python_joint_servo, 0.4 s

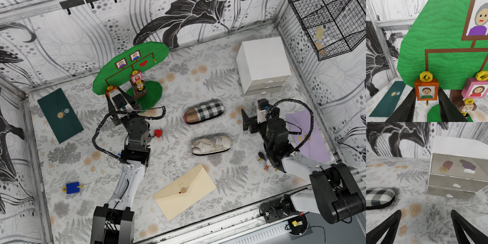R joints 3 85 20 40 5 -1, 372 -303 80, 90 -6 -43, -4 -100 6, 92. L joints -26 108 66 39 -41 -1, 517 176 250, 96 27 -1, 27 -96 -3, 38. Camera 116 69 1112, 27 -9 -96, -31 -95 0
right.servo_j([0.048, 1.491, 0.355, 0.692, 0.096, -0.022])
right.gripper.move(0.092)
left.servo_j([-0.462, 1.877, 1.153, 0.676, -0.719, -0.025])
left.gripper.move(0.038)

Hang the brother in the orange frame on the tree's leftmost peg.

left.servo_j([-0.447, 1.876, 1.151, 0.681, -0.669, -0.022])
left.gripper.move(0.000)
